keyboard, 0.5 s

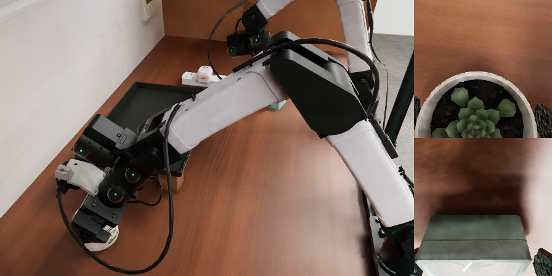R 206 546 985, 28 94 -18, 54 0 84, 83. L -217 521 465, -59 80 9, 14 0 99, 89. Camera 571, 0 58 81, 100 0 0

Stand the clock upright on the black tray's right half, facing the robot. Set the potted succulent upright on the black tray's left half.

R> d1 x65 L> f1 x53
